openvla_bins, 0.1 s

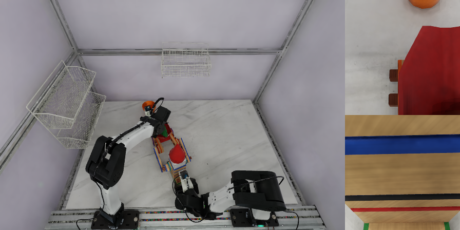R 46 336 848, -34 -28 90, 92 -29 25, 63. L -115 68 930, -25 4 97, 92 -31 26, 3. Camera 878, 0 -65 -76

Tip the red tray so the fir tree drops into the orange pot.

126 124 131 128 127 128 59 126 125 131 128 128 128 0
